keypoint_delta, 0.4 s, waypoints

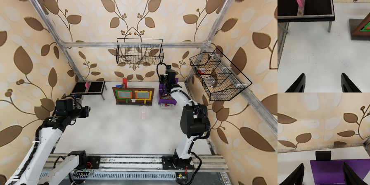R 221 571 637, 7 38 92, 100 0 -7, 66. L -370 602 344, 1 72 70, 100 0 -1, 59. Camera 801, 0 78 63, 100 0 0

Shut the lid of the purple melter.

R500506513506499499496499500 L500500500505500499496500500
